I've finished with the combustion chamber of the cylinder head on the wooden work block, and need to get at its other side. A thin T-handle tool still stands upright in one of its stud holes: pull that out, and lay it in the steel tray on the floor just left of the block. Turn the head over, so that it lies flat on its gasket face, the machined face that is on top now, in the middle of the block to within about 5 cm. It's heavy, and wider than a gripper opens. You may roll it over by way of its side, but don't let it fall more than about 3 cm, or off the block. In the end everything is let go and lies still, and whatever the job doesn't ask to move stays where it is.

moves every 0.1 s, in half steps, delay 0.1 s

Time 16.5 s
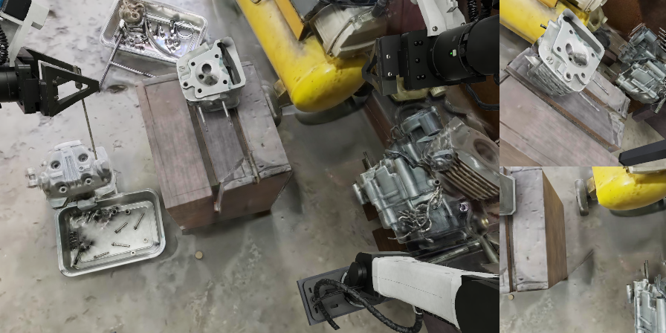C568 R564604333485588544596503527094 L452628331581542542559444442074

L466522447470476500490
L465526444469474499490
L466530442467472498490
L473524446470474500490
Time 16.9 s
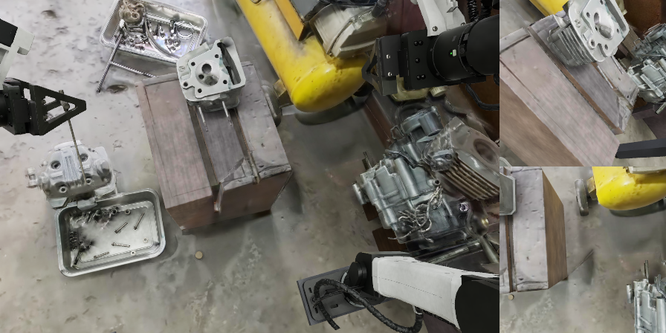C568 R564604333485588544596503527094 L445636324575549544566437459074

L472526448470472500490
L470530447470470500490
L475522454475474500490
L474528451472472501490
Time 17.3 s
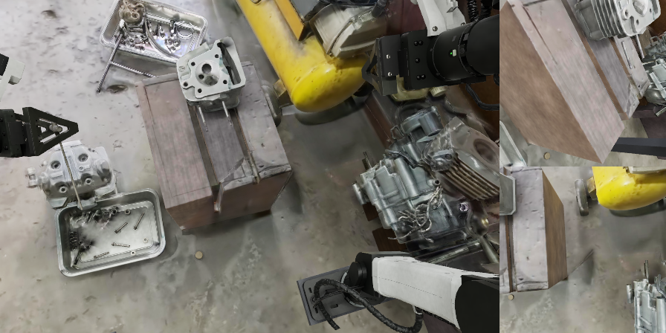C568 R564604333485588544596503527094 L441644316570556545569431479074

L473534450470470500490
L479524456475474500490
L478530453472470501490
L477534451471468502490
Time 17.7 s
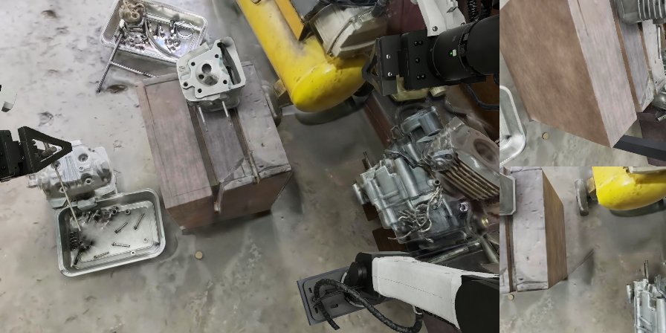C568 R564604333485588544596503527094 L437652310564563544571430497074

L485524457477474501490
L480528457474470502490
L478534458471466502490
L477546451466460504490
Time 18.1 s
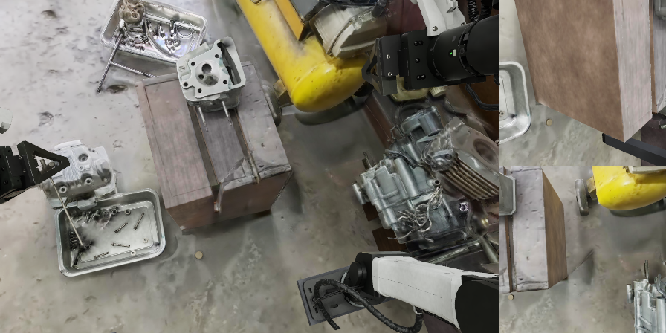C568 R564604333485588544596503527094 L435659304558569543571431515074

L473550453463456505490
L471554466462454506490
L468556475463452509490
L469566485465450510490
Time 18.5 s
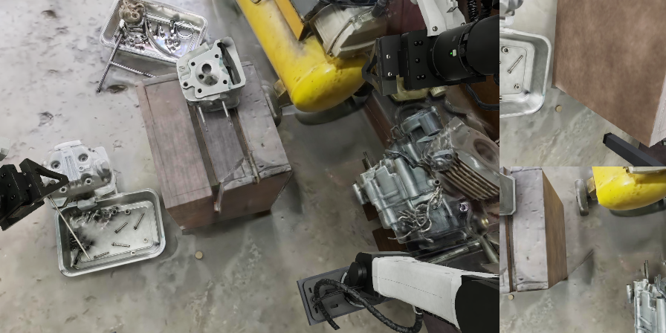C568 R564604333485588544596503527094 L432668297549578539567438540074

L473580492463450509490
L478592495463450509490
L484598496463450509490
L486570497473460508490
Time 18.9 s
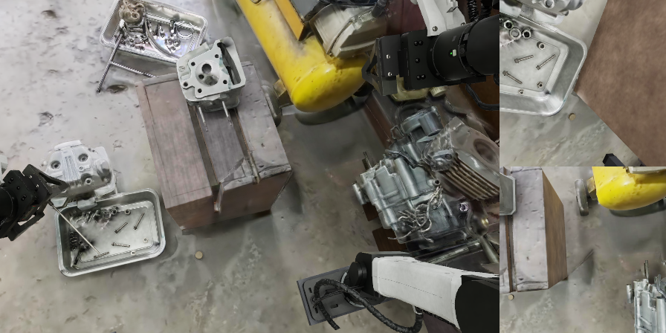C568 R564604333485588544596503527094 L429680296538586534559449563074

L483566497476458510490
L483572497476456510490
L490564492479464509490
L494572485475462509490
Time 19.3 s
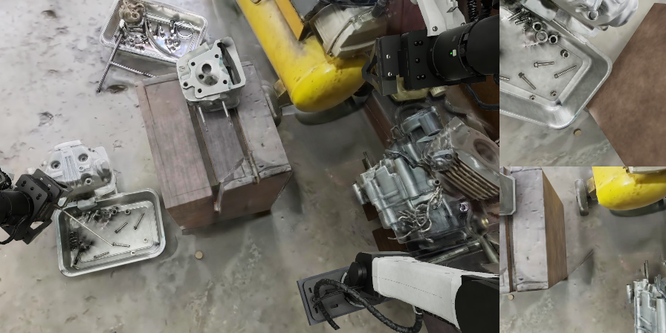C568 R564604333485588544596503527094 L428692297529591530549459577074

L494574485475458511490
L493562487479462509490
L496568475476460510490
L494572469475456511490
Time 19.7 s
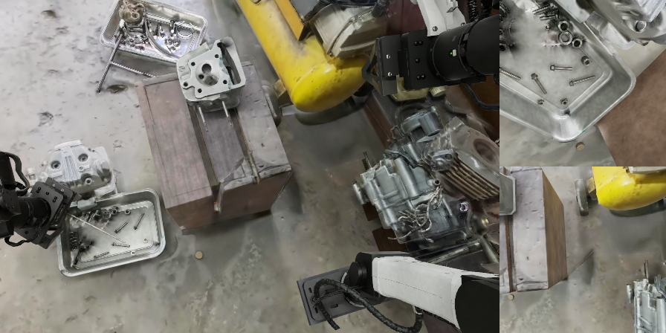C568 R564604333485588544596503527094 L429703296523594524538469587074

L495562472478462511490
L498568462474462510490
L495568460473460512490
L495560463474464513490
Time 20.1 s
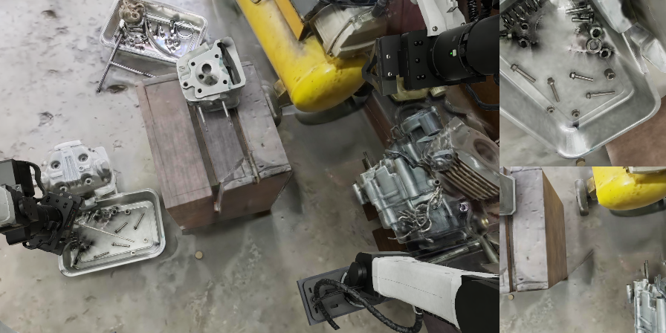C568 R564604333485588544596503527094 L430713292517597517524480595074

L492568473476464514490
L485572489479464518490
L482578499480464519490
L483552497485470515490
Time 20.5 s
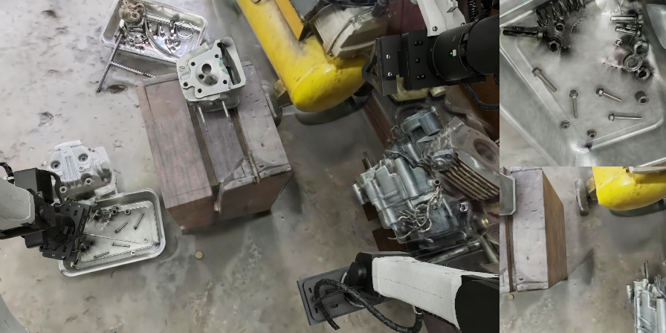C568 R564604333485588544596503527094 L431725289511599507511492599074

L484542496488474514490
L483536493488478514490
L487544490488480514490
L491540483486482513490
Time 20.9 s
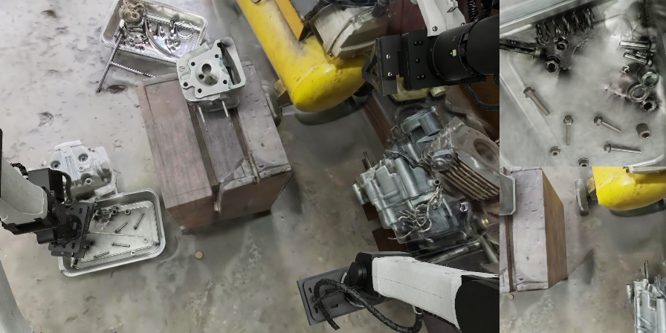C568 R564604333485588544596503527094 L430733291507600505502494600074

L492532482487484511490
L490524485487486511490
L489520487490488510490
L489518483490488510490
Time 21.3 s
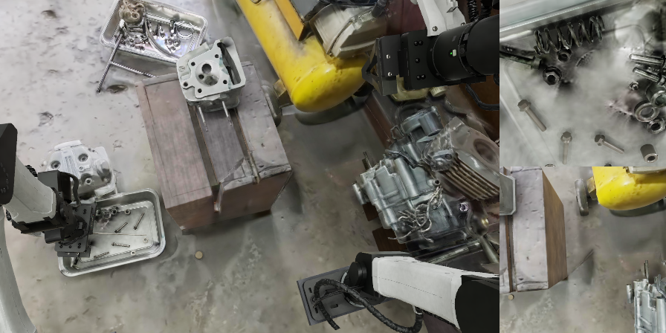C568 R564604333485588544596503527094 L430738291505600504497497600074

L491520479488488509490
L492522477486488508490
L493516480488490509490
L493508480488492509490
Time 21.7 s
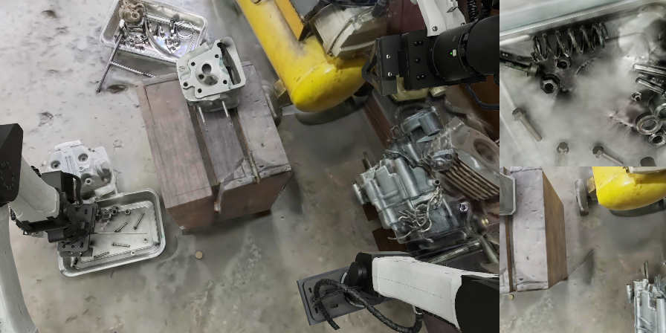C568 R564604333485588544596503527094 L430741291503600503494497600074

L491504479489494508490
L491502479489494508490
L492502477489494508490
L491502475489494508490
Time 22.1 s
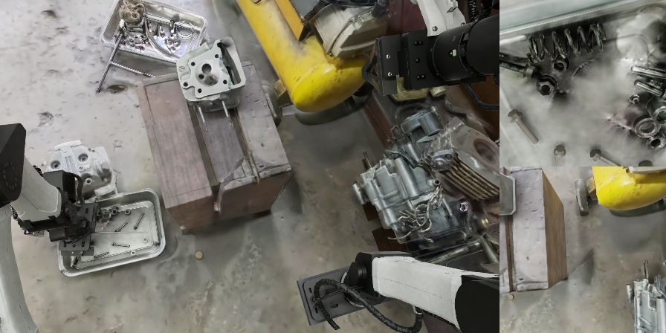C568 R564604333485588544596503527094 L430741292503600503493497600074

L493502476490496506490
L497502477489498503490
L500502479490500501490
L504502481491500500490
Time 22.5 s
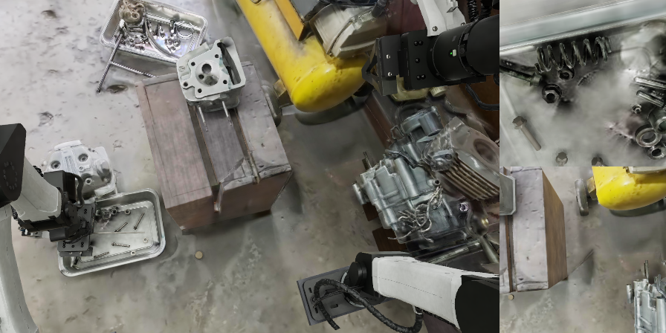C568 R564604333485588544596503527094 L429742291499600501491499600074

L504502489
L503500495
hold
hold
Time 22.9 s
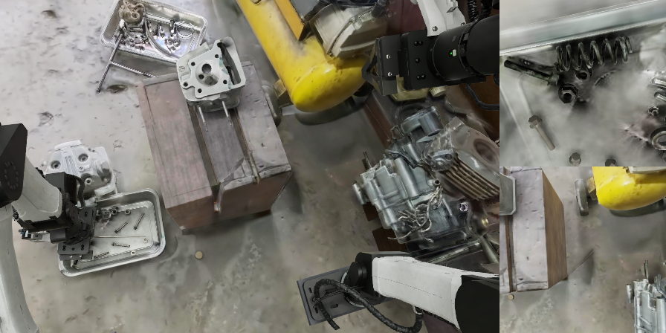C568 R564604333485588544596503527094 L429742289499600498491502600074

hold
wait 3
L499520506
L499534511
L497542510
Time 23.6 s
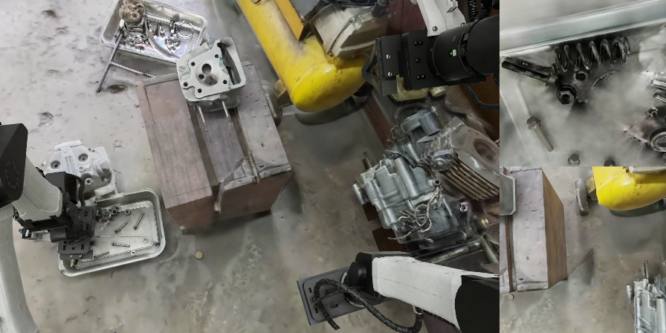C568 R564604333485588544596503527094 L429743289499600497491502600074

L498536508
L497528510
L497524514
L496522516506500501490
